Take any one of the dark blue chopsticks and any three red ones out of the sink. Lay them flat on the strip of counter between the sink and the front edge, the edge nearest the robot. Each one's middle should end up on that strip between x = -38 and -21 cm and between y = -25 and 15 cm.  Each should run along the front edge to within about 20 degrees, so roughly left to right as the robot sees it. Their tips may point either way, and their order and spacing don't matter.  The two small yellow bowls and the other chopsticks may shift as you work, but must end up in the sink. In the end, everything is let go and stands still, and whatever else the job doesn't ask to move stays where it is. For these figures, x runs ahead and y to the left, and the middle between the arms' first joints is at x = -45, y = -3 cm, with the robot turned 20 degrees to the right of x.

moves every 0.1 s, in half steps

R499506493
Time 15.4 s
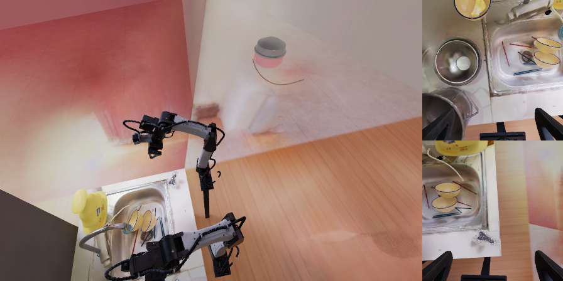C552 R413720404455589492483500598094 L440720273454588493485500599094

R501512485501498498500
R501530465502496496500
R502542445504494495500
R501560423504494495500
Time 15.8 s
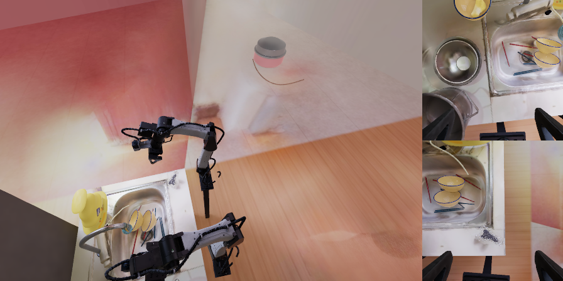C552 R414727397461591490477500597094 L440720273454588493485500599094

R501568410507496499500
R500578398508498502493
R496582392507500503493
R493584388507504508489
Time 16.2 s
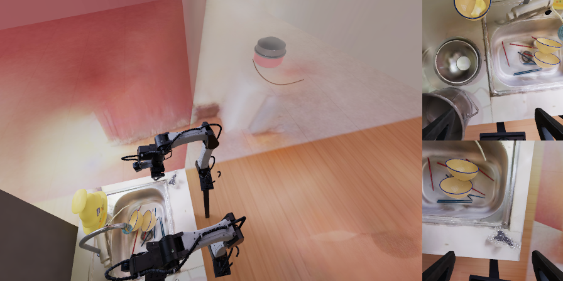C552 R418742378467594491467497594086 L440720273454588493485500599094

R488590386506504510493
R486600380506506510489
R486602380506506512492
R487600377501506516489
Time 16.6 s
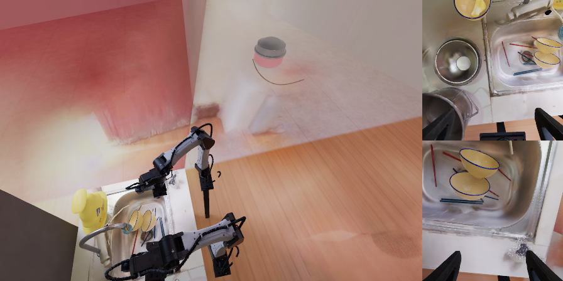C552 R420758361469595494462493592074 L440720273454588493485500599094

R490598376500506520492
R491596374497506521489
R490596371496506522493
R485592373494508522489
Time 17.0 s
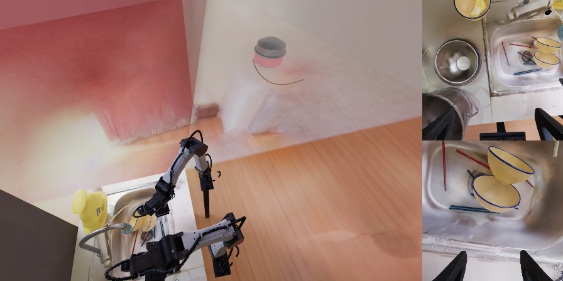C552 R422775340465593495459490591061 L440720273454588493485500599094

R480590378494506522492
R464580379492506523489
R450564372487506523493
R434552369483504523489
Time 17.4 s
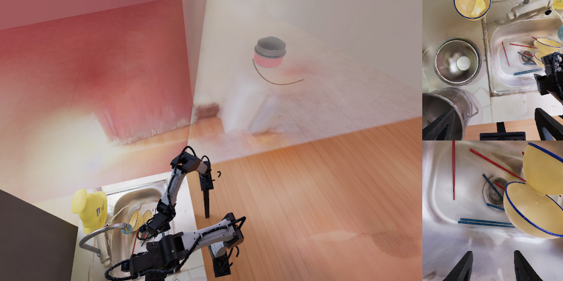C552 R420795321460592495458487590046 L440720273454588493485500599094

R427552373483504521492
R421560383484502519489
R416570387485500517492
R411576398486498516489
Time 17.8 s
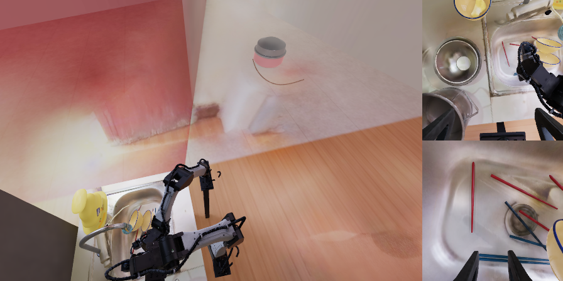C552 R410807302455589488459492591032 L440720273454588493485500599094

R404576404486498516492
R404570417487496514500
R404566428485496513500
R419554442487496509500
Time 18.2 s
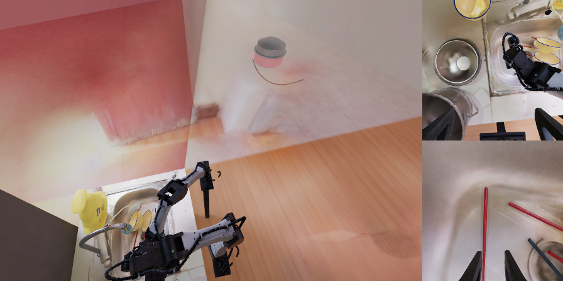C552 R397820289450585482458495591026 L440720273454588493485500599094

R435548450489496508500
R458534462493494506500
R470524470494494504500
R482514483496496503500
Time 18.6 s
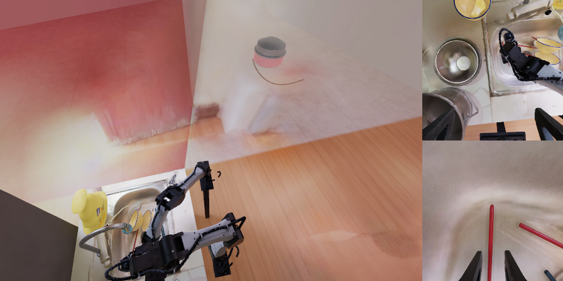C552 R391825284449583478457498590026 L440720273454588493485500599094

R484508488
R487508494
R488508497
R490510498
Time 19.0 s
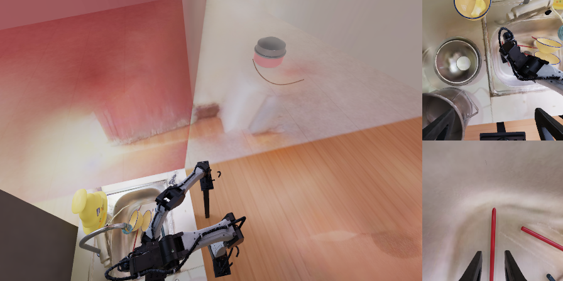C552 R390824283449583477457498590026 L440720273454588493485500599094

R490510498
R491510500
R493506501
R496500498
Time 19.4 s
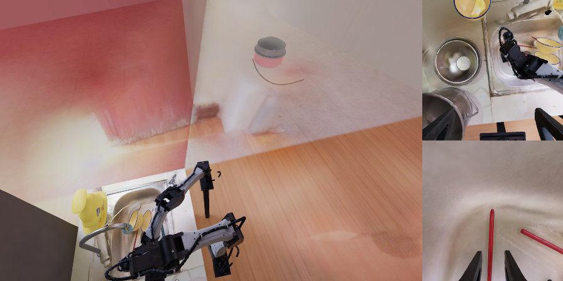C552 R389826284448583477457498590026 L440720273454588493485500599094

R497498496
R500498496
hold
hold
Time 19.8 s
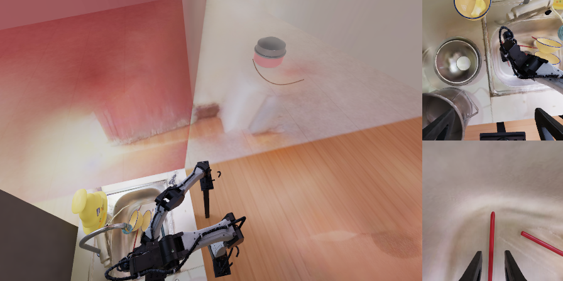C552 R389825283448582477456498590026 L440720273454588493485500599094

hold
R502508496
R499514493
R499524493
R502534496
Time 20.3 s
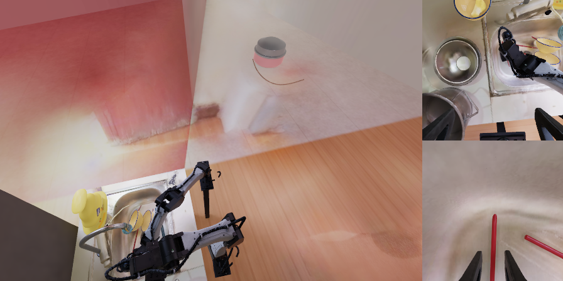C552 R388827282448582476456499590026 L440720273454588493485500599094

R504532500
R503524499
R502512496
R502508496
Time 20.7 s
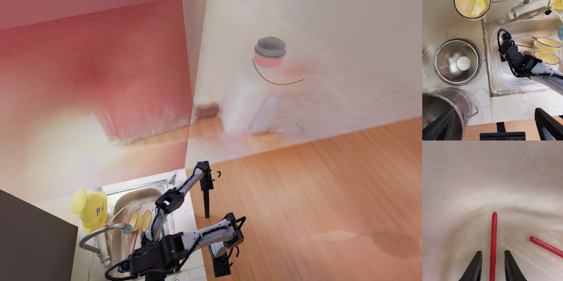C552 R388831282448582477456498590026 L440720273454588493485500599094

R503512499
R504514500
R505514503
R506516505
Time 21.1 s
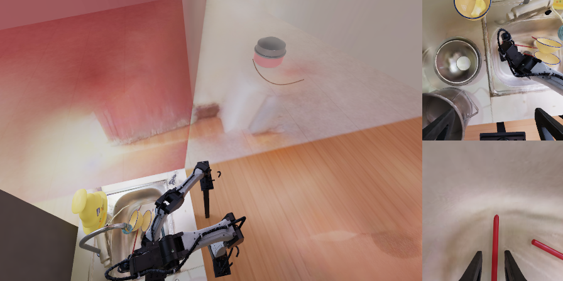C552 R388831281447581476457499590026 L440720273454588493485500599094

R508516506
R508516506
R508516506
R508516506
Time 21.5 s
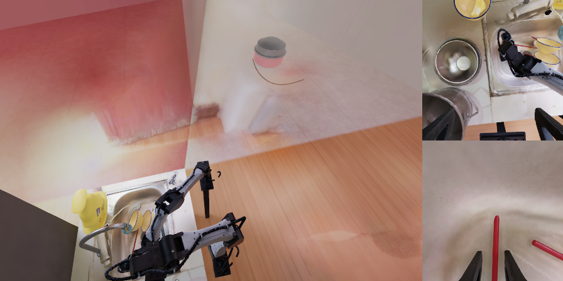C552 R387831281447581475457499590026 L440720273454588493485500599094

R508516506504500497474
R509516509504500497474
R508516511504500495491
R508516511504500495495
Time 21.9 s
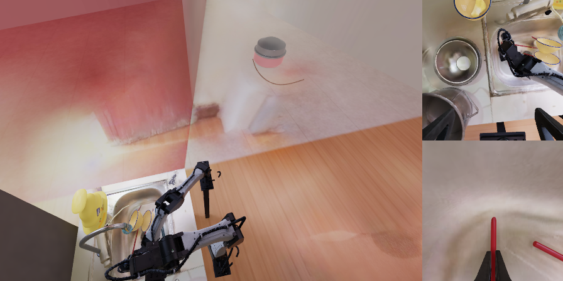C552 R387831281447581475456500590005 L440720273454588493485500599094

R508516511504500495495
R509516509504500497495
R508502511
R510488511
R513472515504502495495
R517454519504502495495
R522438524507502494495
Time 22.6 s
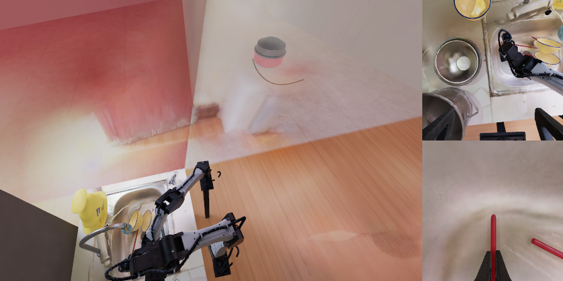C552 R388831282447581475456499590005 L440720273454588493485500599094

R526422524504502495495
R522418515
R515416505
R507420490493502501495
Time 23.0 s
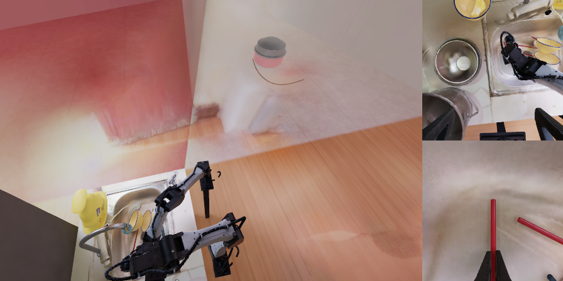C552 R392831288451585480457496590005 L440720273454588493485500599094

R501422483492502503495
R499422479489502504495
R499422479491502505495
R499422479491500505495
R499422479491500505495
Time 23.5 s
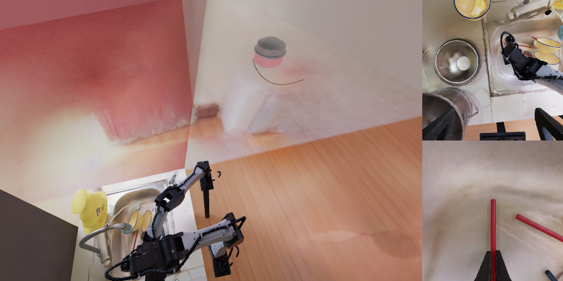C552 R393831289451585482457495590005 L440720273454588493485500599094

R498422477488500506495
R491426472488500507495
R488438474488500507495
R489462481491500505495
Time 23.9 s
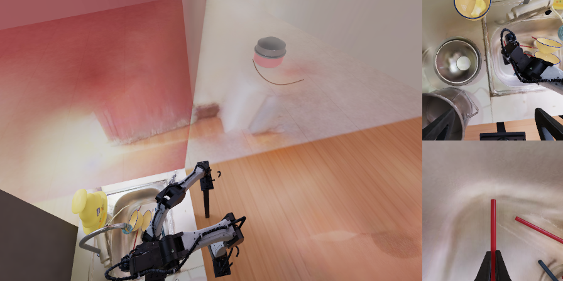C552 R393822286450584479457498590005 L440720273454588493485500599094

R491484491
R495500496
R495502497
R495502497
R495502497
R495502497
R495502497
R495502497
R495502497
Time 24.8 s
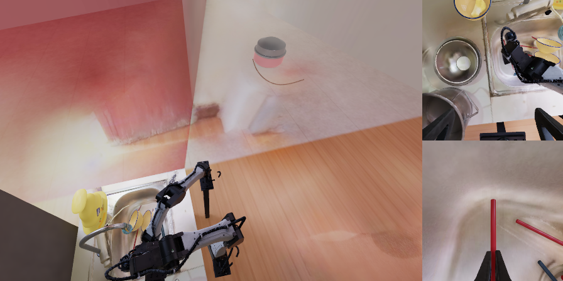C552 R392820285450583477457499590005 L440720273454588493485500599094

R496504498
R497506501
R499508502
R499508502
R505496503502498501495
R509482504503494499495
R522456510504484497495
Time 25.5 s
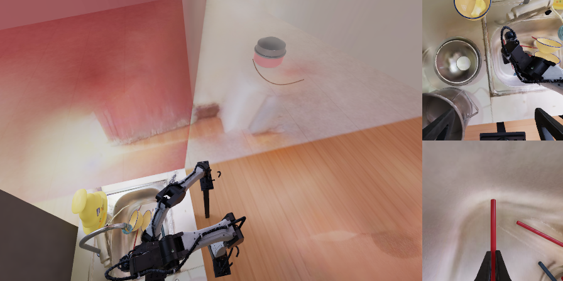C552 R392820285450583477456499590005 L440720273454588493485500599094

R533430515505474498495
R549392523508460497495
R557358520505450498495
R569346526505442498495
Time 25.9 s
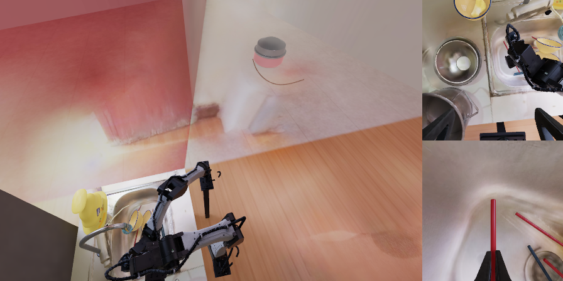C552 R399806287456584470442499582005 L440720273454588493485500599094

R582356537509436495495
R598386551512434494495
R610410561514432493495
R630436571514432493495
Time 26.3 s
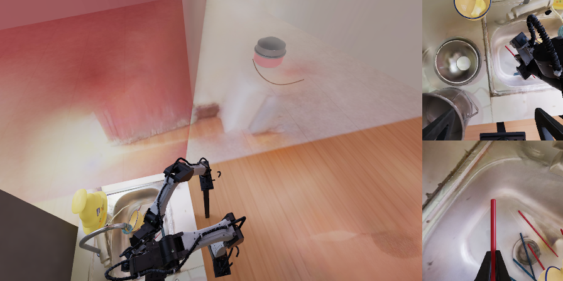C552 R411785291465584459422498562005 L440720273454588493485500599094

R640448573512432494495
R656460572506430496495
R670466567502430496495
R675478565497428496495
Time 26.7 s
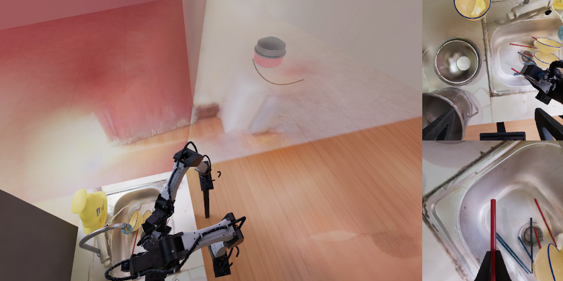C552 R429779301478586453408498540005 L440720273454588493485500599094

R670484563495430497495
R661498561492432498495
R656510558487432498495
R635532551487436498495
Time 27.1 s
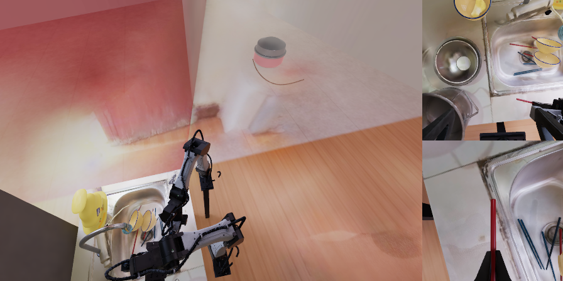C552 R457779313498585448400501506005 L440720273454588493485500599094

R615548541487440500495
R581554525488450501495
R559552515488458501495
R539540503488470501495
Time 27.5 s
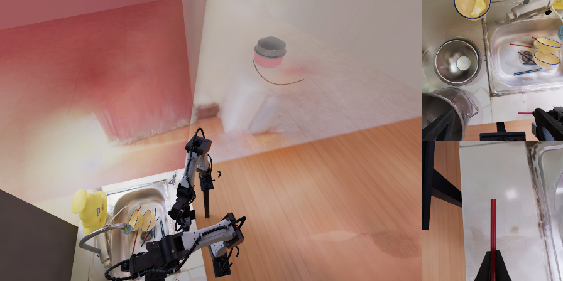C552 R468786318508583446401500485005 L440720273454588493485500599094

R529544500491478500495
R524546505496486498495
R523544508499488497495
R523534508499490497495
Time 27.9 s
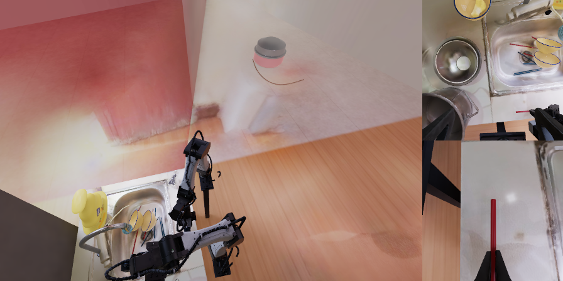C552 R469791317509582444402499482005 L440720273454588493485500599094

R522528510499490497495
R523526513502490496495
R524524516502490496495
R524524516504490495495
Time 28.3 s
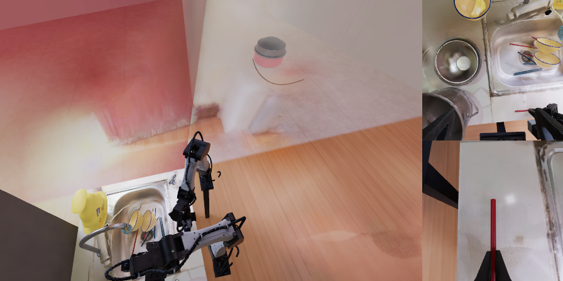C552 R468792316509581442402498481005 L440720273454588493485500599094

R525524518504492495495
R525522518504492495514
R525522518504492495511
R520518514504492495509
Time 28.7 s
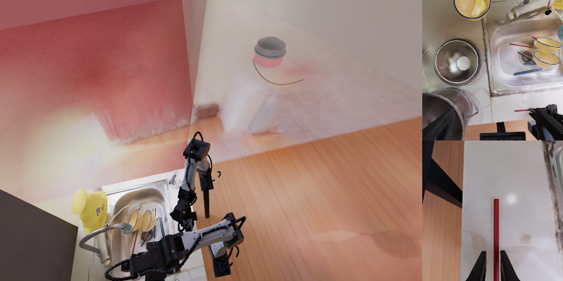C552 R470793317511582444402499479017 L440720273454588493485500599094

R514512509502494496500
R507504503
R503502504
R501502503
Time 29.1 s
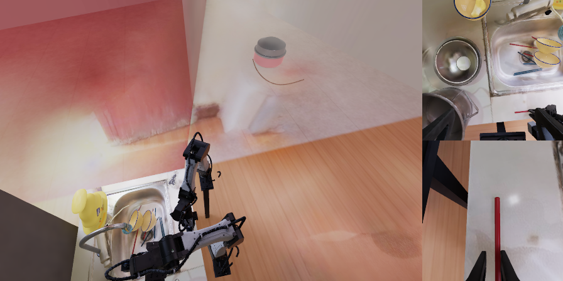C552 R472794318513582444403500477017 L440720273454588493485500599094

R500502504
R500502504
R500502504
hold
R498502504
R500502504
R500502504
hold
R498490504
R498480504
R490460498504504500500
R481440493504506500500
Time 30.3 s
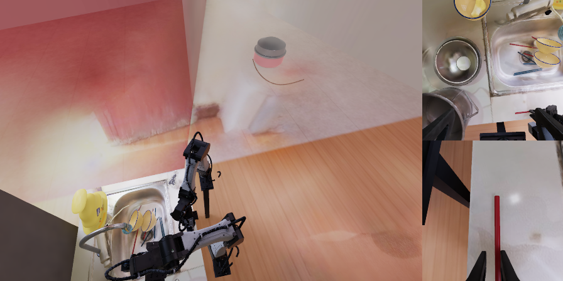C552 R472794319514582445403501477017 L440720273454588493485500599094

R448420473505514504500
R417406452503520508500
R376418439506526510510
R350442438513532510510
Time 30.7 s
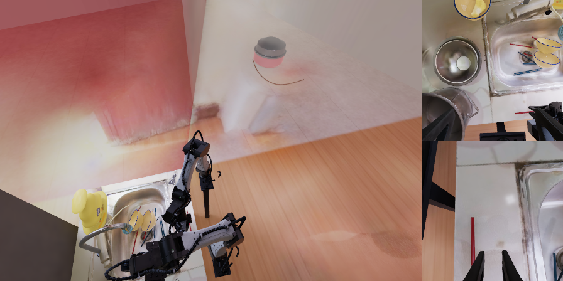C552 R464782311510582444402500482020 L440720273454588493485500599094

R340486446524532509517
R342512454529532509512
R351536456530530512517
R355550456530530516511
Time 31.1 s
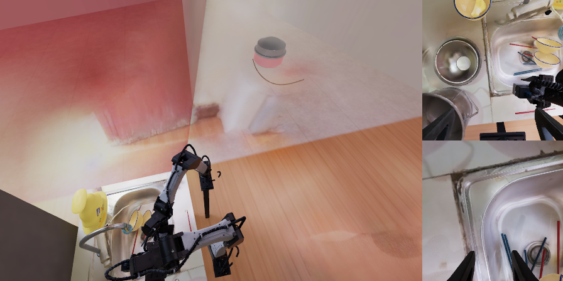C552 R437784298499588452400497498045 L440720273454588493485500599094

R372578462529528518517
R385598468528530520512
R399608483525526518517
R406608493519524516511
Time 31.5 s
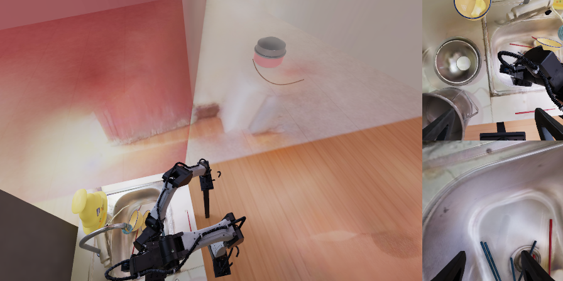C552 R425799293491593463400492505063 L440720273454588493485500599094

R409594501509520513517
R405582499500516513512
R395574497493510510517
R385572494489504508511
